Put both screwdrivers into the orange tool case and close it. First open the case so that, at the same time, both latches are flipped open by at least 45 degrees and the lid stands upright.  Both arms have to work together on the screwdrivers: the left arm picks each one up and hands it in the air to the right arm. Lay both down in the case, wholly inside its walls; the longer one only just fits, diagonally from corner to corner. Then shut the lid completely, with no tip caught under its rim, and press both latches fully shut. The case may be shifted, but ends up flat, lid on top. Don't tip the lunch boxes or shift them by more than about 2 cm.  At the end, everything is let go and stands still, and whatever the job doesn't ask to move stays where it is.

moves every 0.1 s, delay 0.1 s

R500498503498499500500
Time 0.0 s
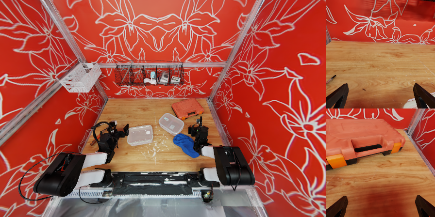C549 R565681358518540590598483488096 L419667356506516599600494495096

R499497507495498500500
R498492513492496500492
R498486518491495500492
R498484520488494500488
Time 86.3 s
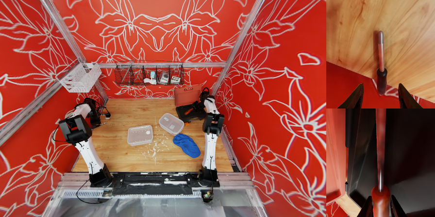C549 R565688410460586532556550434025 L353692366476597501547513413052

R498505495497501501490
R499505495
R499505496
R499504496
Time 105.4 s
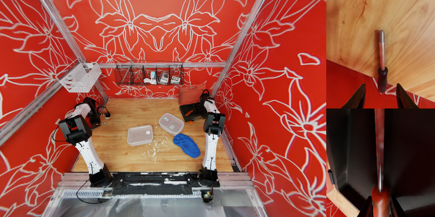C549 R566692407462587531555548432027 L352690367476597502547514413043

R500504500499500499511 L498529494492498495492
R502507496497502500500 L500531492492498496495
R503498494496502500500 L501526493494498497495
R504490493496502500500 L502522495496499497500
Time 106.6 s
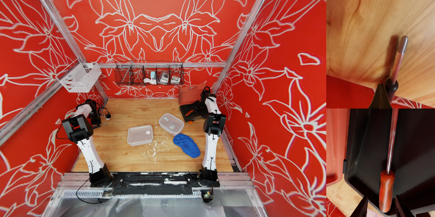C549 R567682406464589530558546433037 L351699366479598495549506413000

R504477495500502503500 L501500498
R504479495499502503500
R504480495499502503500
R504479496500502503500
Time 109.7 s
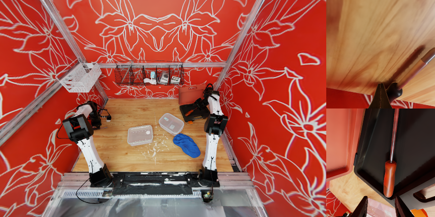C549 R568675405463588530556547432037 L354698361483598487549498413000

L496476509509507504500
L496476508510509505500
L494475512512510506500
L492477516513508506500
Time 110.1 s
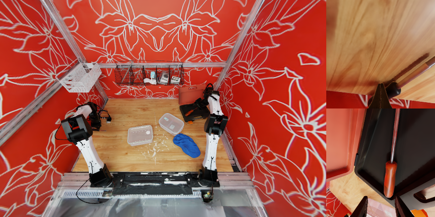C549 R568675405463588531556548433037 L356698356484598486544495410000

L490478520513506506540
L489479522512504506540
L489479521511502505531
R500497499 L490479520511502505507
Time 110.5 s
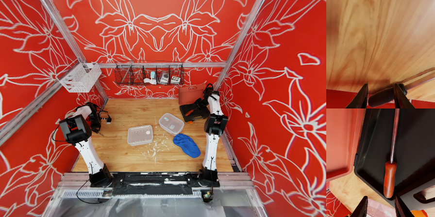C549 R568675405463588530556547432037 L356698356483598489541497409042

R500497500 L490479520511502505500
R500496500 L491480518510501505500
R501496500 L493484515508501504500
R501496500 L495490510505500502500
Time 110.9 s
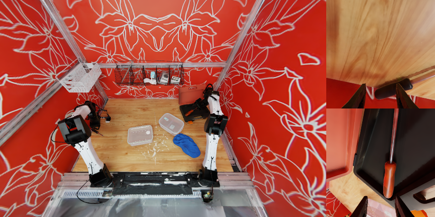C549 R568675405463588530556547432037 L354693360479598497540505408045

R500496500 L498497505
R500497500
R500497500 L501502499
R500497500 L501502499
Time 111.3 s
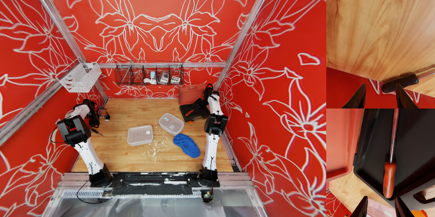C549 R568675405463588530556547432037 L353692362478598499540508409045

R500497500 L501502499
R500497500 L500502499
R501497500 L500502499
R500497500 L500502499
R500497500 L500502499
R500497500 L500502499
R500497500 L500502499
L501502499
L501503499
L501503499
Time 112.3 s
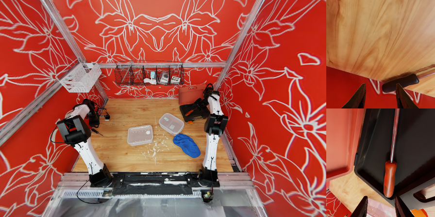C549 R568675405463588530556547432037 L353692362478598499540508409045

L503501496502495500500
L505499494505489499500
L510495489511477498500
L513486486518467498500
L513478488524460499505
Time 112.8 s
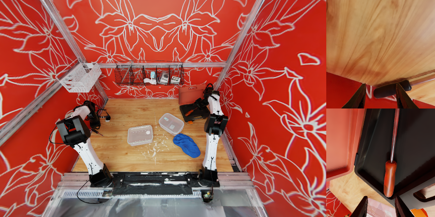C549 R568674405463588531556548432037 L356694357481598499554509416045

L512476492527456500505
L508480496529452500500
L506486497530449499500
L501491499529450498500
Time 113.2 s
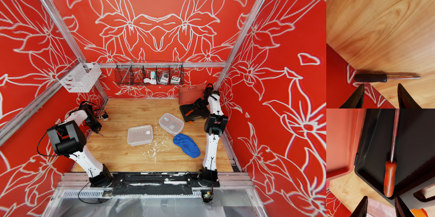C549 R568674405463588531556548432037 L361688352479597512583524451049

L497491502529452499500
L493491506528454499500
L491492507528455500500
L488492507528455500500
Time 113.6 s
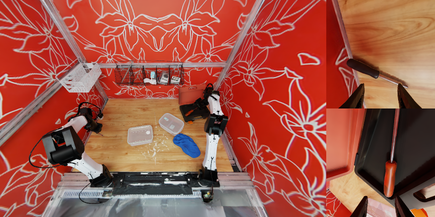C549 R568674405463588531556548432037 L362688351474594522596527497049

L487493506528454500500
L484493506528453501500
L482492506528452502500
L482492506529452502500
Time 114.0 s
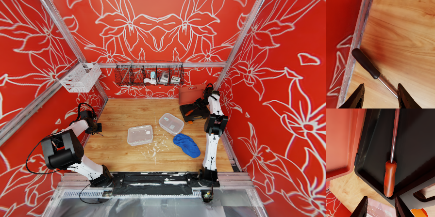C549 R568674405463588531556548432037 L360689351465590528588521543049

L482492505529452502500
L484490505527457503500
L485489505524462504500
L488488505518473504500
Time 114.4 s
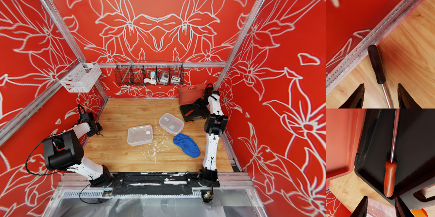C549 R568674405463588531556548432037 L356690351455585528562508578049

L490489504513483505500
L493491502508490505500
L495492502506494505500
L496493501504496505500
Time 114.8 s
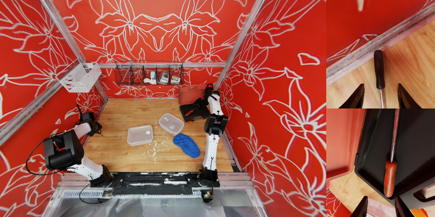C549 R568674405463588531556548432037 L354688352451582528552501586049

L496493501504497505500
L497494501503498504500
L497494501502499503500
L498496502
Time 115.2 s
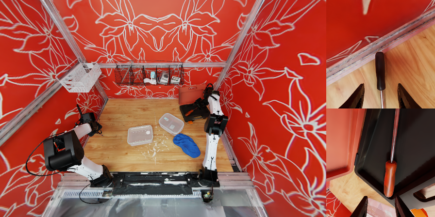C549 R568674405463588531556548432037 L353687352447579529549501587049

hold
hold
hold
hold
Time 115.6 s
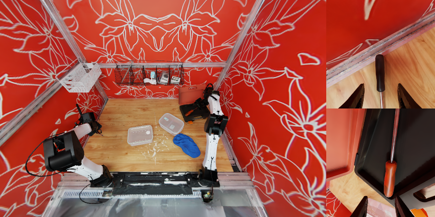C549 R568674405463588531556548432037 L353686352446579530549501587049

L501507499
L500513499
L500520499
L500523500
L499524500499499499500
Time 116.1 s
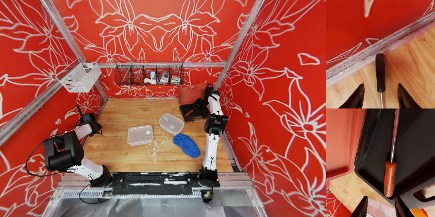C549 R568674405463588531556548432037 L353689352446578531549500587049

L499524500
L499518500
L499516500
L499516500
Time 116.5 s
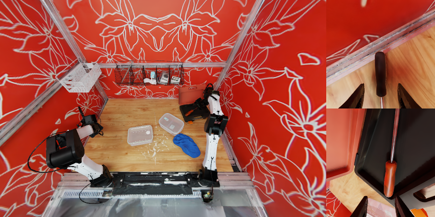C549 R568674405463588531556548432037 L353692352446578531549500587049

L500518498
L500520497
L501520497
L500517498
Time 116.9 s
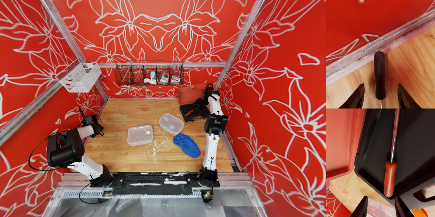C549 R568674405463588531556548432037 L352694352446578531549500587049

L500514498
L500512498
L500511498
L501512497
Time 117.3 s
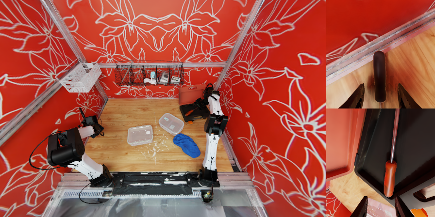C549 R568674405463588531556548432037 L352695353445578531549499587049

L501512497497500498500
L501510497
L500506498
L500503499
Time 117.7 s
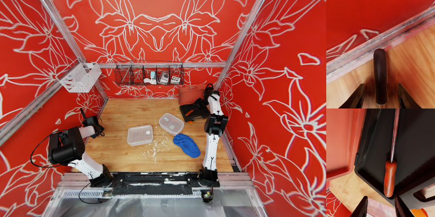C549 R568674405463588531556548432037 L353698352446579529549501587049

hold
hold
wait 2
L501500500500500500460
L501500500500500500460
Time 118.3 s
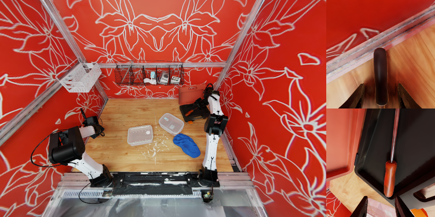C549 R568674405463588531556548432037 L353698352446579529549501587031

L501500500500500500469
L500500499500500500482
L500500499500500500482
L500500499500500500482
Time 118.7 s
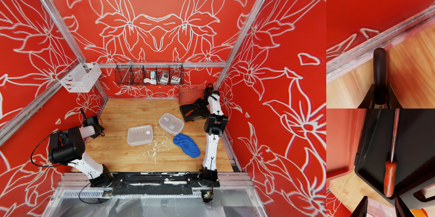C549 R568674405463588531556548432037 L353698352446579529549501587018

L503495499
L505489499500502499490
R495498497 L509474498501504497490
R489496493501498501500 L514458496502506496490
R476490483502495502500 L518441498503508495490
R462482478505492504500 L519430502505509496490
R447473474509489505505 L524432504505511495490
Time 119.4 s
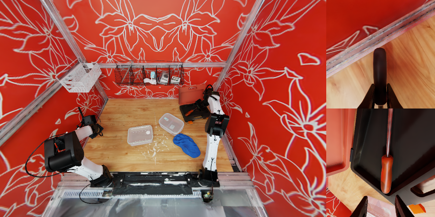C549 R564674399461588527557546432037 L357686350452582533553497585018

R439469474512487507500 L531440500504512493490
R437469474512487508500 L546451496503516490490
R439471474512487509500 L558457495503519487490
R440475473511487509500 L573464496505523485490
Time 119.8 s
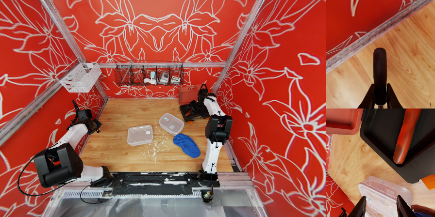C549 R545664388453583529563555445042 L369672350464584541563489577018

R440476470509487509500 L582469498507524484490
R439475469509487509506 L587474498508525482490
R438474469509487509506 L588478497508525481490
R439474467508488510506 L588481495507524480490
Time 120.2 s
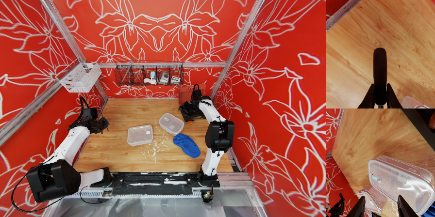C549 R526656376444578529566563458047 L396664351490584553578474556018

R439474467508488510500 L588482494507523480490
R440475467507488510500 L588480495508523480490
R440475467507488510500 L587478496509523479490
R441476467507488509500 L587475498510523479490
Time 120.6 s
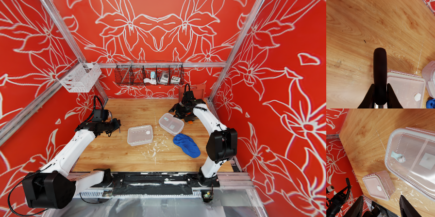C549 R507647364435571527566570473050 L425662348520582553584458534018

R442477467507488509500 L587472501511522478490
R452481474506491508505 L588470502512522478490
R463486481504493507505 L588470503512522477490
R480493492502497505500 L587472503511523477490
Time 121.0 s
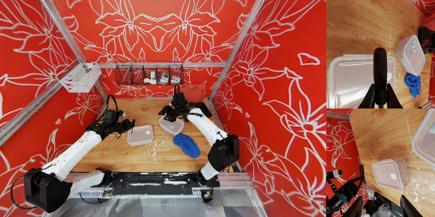C549 R491639353428565523564576485055 L453657346547573550580441510018

R490498498501499503500 L587471504511523477490
R495501500 L573470504511519479490
R496501500 L559468505511515481490
R496501500 L536466507511509485490
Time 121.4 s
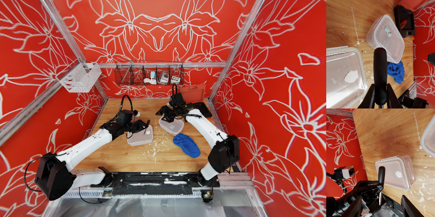C549 R490638353427564523562577485055 L476657344567563539571429494018

R496501499 L522467508510505489490
R496502499 L513470508509503492490
R497501499 L510473506507503493490
L510475505507503494490
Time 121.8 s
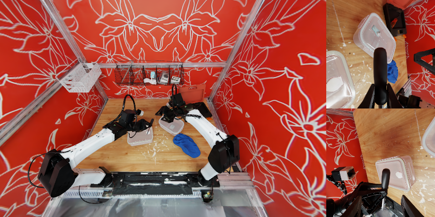C549 R489639353426564523562577486055 L479655345570559540567427490018

L509475506507503494490
L508478505506502495490
L505485503504502496490
L502493501
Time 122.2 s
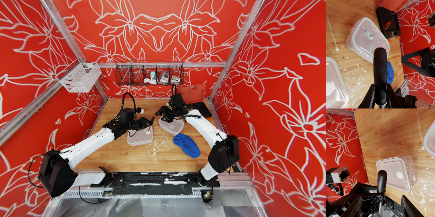C549 R488639353426563523562578486055 L481649346574553541563424485018

L500498499
hold
hold
hold
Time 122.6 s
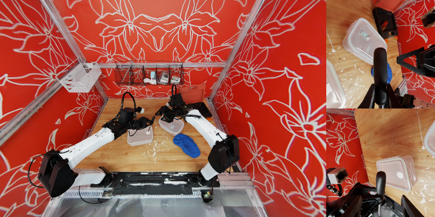C549 R488639353426563523562578487055 L482649346575553540562423484018

R496504500
R490507501499501501500
R482514502498502501500
R476520505497503501500
R478522508497503500500
R482524512498504499500
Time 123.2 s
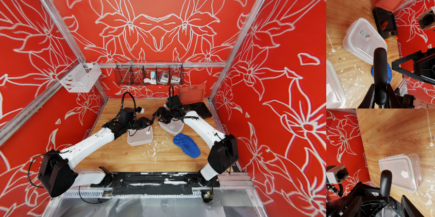C549 R481640351423560521559580486055 L482649346575553540562423484018

R488524513498504498500
R490522513498504497500
R493518511499503497500
R496516510499503497500
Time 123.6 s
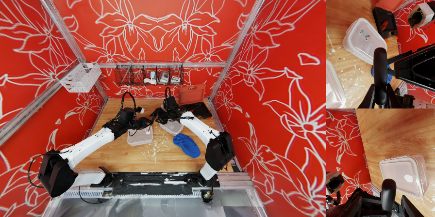C549 R478644353424561521559579485055 L482649346575553540562423484018

R499512509500502498460
R499511508500502498460
R500511508499502497464
R497507507500501499481 L501504498
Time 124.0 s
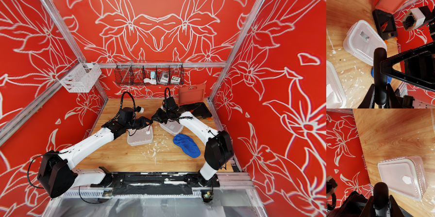C549 R479645353425562522560579484020 L481648347575552542562423484018

R497507506500501499481 L501503498
R498506506500501499481 L502502498
R499504505 L503501498500501500534
R500503504 L504500498500501500534
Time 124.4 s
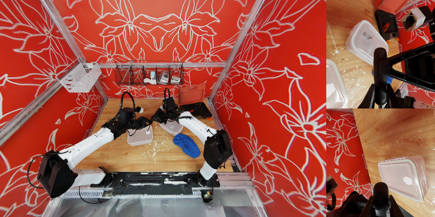C549 R477646354424562521559579484020 L480649347573553542564424486024

R501502503 L504500498501502499527
R501495500 L499501502
R501492499 L498501503
R501492498 L498501503
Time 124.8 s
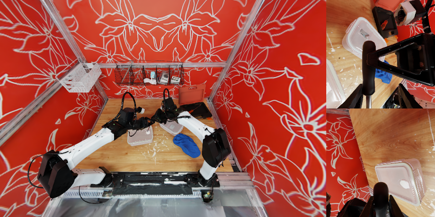C549 R478649355426564522561577482020 L482648345575553540563424483051

R501493498 L499501502
R501493498 L495498499
R501493498 L490495496
R501493498 L477487490501500502500
R501494498 L466480483502500503500
R500495498 L461482480509503510500
R500498498 L463488479515506515500
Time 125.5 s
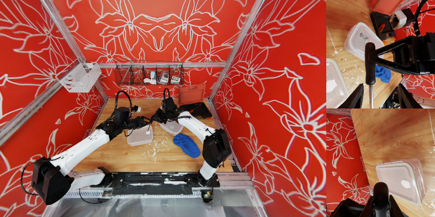C549 R478647355426563523560578483020 L474640343575549544562425478051

R506500502499501500490 L468498483519508521500
R512502505499502499490 L471504487521509524500
R527505512498506498490 L472507490525509527500
R542508521497509496490 L471508492529509529500
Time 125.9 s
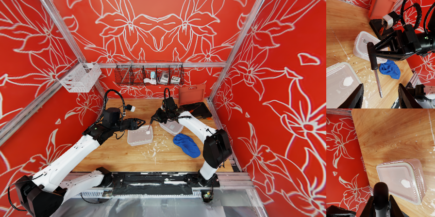C549 R480647356426563524560578482020 L467636339572549550570445454051

R556511527497512495490 L470508493532510530500
R562516528496513494490 L469508494533510531500
R563517527495512493490 L473508496527508528500
R563517525495512493490 L478508497522506524500
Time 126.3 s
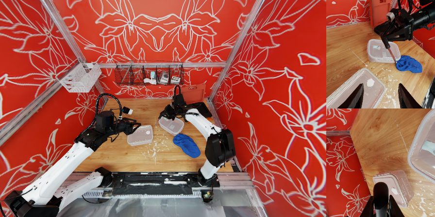C549 R499648368433566534559575470020 L460635337566546559572483433051

R562518526495512493490 L484510499512503517500
R562521528494512493490 L488512500505500511500
R563526529493512492490 L491512501500498507500
R563530530492513492490 L492512500498497505500
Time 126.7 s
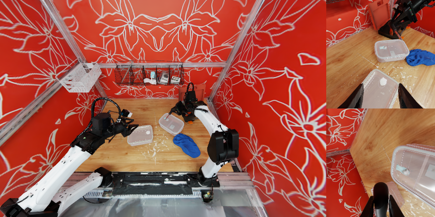C549 R520648378442568544556573460020 L458635336564545562570500428051

R564533529491513492490 L493511500497497504500
R564532528491513492490 L493511500497497503500
R564533529491513492490 L494510499496497502500
R563535527491512492490 L496508499497498502500
